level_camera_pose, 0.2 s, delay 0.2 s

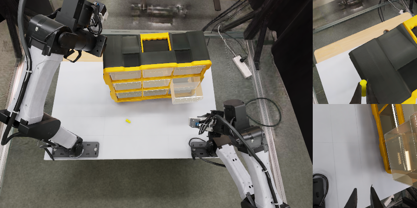R 220 779 227, -48 77 42, 9 -42 90, 17. L -159 577 432, 22 82 53, 92 1 -40, 5. Camera 934, 5 93 35, 100 -5 0
R555695307452577542509458590017 L460644358522582553592501460005

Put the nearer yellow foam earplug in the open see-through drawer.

R554694306450576542507455589016 L474638351533577554583503444004
